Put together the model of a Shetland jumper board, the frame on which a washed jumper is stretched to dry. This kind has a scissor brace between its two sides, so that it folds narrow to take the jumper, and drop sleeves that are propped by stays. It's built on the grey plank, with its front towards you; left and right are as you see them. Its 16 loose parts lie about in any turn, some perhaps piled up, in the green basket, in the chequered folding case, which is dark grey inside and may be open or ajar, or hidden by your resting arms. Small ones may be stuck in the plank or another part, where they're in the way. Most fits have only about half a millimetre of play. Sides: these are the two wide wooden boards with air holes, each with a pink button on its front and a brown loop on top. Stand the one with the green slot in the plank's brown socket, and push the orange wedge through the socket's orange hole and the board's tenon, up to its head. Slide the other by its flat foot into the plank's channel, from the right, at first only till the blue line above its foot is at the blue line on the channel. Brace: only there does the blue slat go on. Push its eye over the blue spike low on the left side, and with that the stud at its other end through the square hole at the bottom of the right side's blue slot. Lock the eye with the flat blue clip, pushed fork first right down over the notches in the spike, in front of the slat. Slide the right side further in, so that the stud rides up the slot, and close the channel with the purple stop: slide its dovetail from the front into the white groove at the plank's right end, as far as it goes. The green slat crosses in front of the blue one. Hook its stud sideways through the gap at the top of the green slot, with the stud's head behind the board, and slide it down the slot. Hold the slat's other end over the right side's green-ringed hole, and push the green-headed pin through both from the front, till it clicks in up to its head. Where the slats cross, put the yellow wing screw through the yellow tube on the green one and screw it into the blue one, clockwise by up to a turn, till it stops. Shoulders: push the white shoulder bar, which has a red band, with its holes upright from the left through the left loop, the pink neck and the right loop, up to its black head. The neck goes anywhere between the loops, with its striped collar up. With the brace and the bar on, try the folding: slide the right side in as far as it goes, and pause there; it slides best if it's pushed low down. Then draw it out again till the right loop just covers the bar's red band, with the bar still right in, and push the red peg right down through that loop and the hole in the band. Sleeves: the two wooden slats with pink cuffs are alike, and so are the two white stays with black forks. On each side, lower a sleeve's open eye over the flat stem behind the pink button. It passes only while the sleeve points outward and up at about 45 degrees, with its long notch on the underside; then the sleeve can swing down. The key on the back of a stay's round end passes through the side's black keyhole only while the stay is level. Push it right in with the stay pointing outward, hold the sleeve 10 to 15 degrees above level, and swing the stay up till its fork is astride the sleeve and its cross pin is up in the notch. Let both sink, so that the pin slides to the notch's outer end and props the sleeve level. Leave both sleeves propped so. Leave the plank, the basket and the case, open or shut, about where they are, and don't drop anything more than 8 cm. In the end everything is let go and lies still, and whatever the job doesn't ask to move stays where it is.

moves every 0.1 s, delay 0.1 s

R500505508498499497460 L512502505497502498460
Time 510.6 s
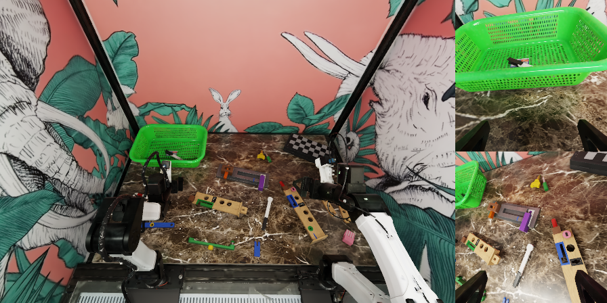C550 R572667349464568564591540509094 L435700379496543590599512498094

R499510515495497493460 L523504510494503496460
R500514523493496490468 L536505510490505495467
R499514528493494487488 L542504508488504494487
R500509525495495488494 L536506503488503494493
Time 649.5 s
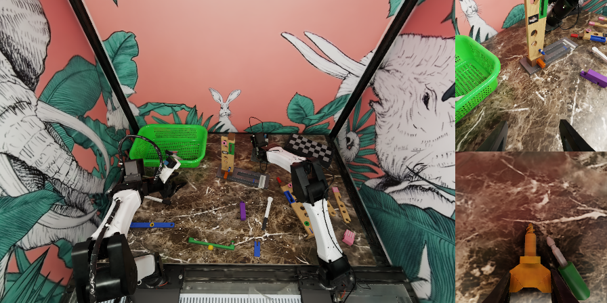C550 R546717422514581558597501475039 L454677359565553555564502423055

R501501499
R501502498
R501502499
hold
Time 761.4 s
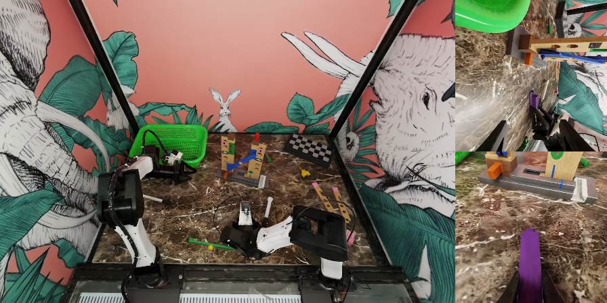C550 R518715340501550587600500499022 L464688372586548519548412502055

R500499500500500500479
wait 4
R500490501
R500482501
R503474508499501499490
R503468515500502500490
R505467527500505500490
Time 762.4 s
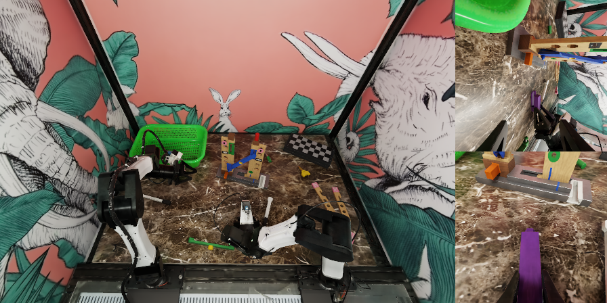C550 R520713341503551586600498498022 L464688372586548519548412502055

R508469533500506499490
R507475529500505499490
R509479527502508502490
R510480526504511505490
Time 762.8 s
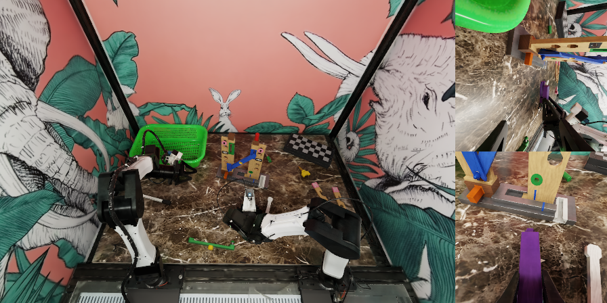C550 R525707351511552585599495490022 L464688372586548519548412502055

R511490521505513507490
R514500516507514508490
R515510508506512506490
R514515504505510503490
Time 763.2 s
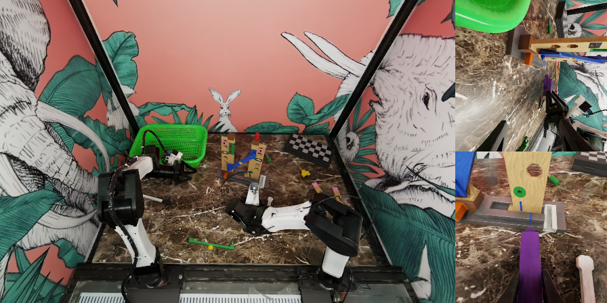C550 R529706356517552584598499480022 L464688372586548519548412502055

R515514503504508502490
R512509504505507502490
R509505504505505502490
R507503504505504502490
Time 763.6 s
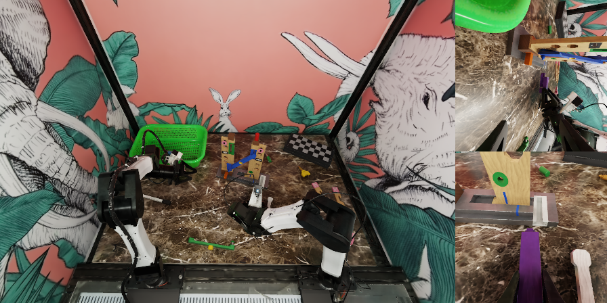C550 R533712356522552582597500474022 L464688372586548519548412502055

R506502504505504501490
R507503505504504501490
R507504505504504500490
R508504504504504500490
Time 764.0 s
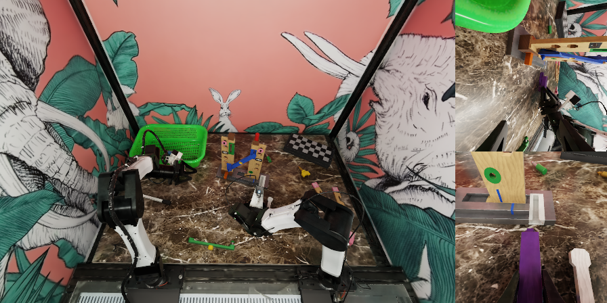C550 R535714356523552582596500473022 L464688372586548519548412502055

R506503504504503500490
R504500503504502500490
R502498503504502500490
R502498503503502500490
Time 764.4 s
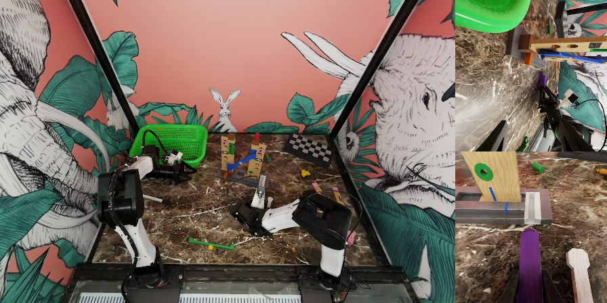C550 R536715357524552582596501472022 L464688372586548519548412502055

R502498502503502500490
R502498502503502500490
R502498502503502499490
R502498502
